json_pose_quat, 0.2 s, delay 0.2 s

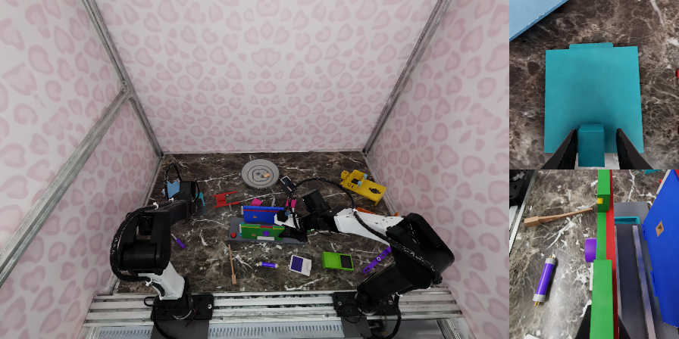R 227 -42 77, -1 75 -66, 100 -3 -6, 10. L 368 329 31, 49 14 -86, 27 -96 0, 39. Camera -140 64 874, 66 -1 -75, -2 -100 0
{"right": {"position": [0.227, -0.042, 0.077], "rotation": [0.306, -0.663, -0.623, -0.279], "gripper": 0.010}, "left": {"position": [0.368, 0.329, 0.031], "rotation": [0.036, -0.955, -0.129, -0.263], "gripper": 0.039}}

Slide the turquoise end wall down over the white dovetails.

{"right": {"position": [0.223, -0.044, 0.072], "rotation": [0.302, -0.665, -0.629, -0.267], "gripper": 0.000}, "left": {"position": [0.366, 0.332, 0.029], "rotation": [0.037, -0.957, -0.128, -0.259], "gripper": 0.040}}
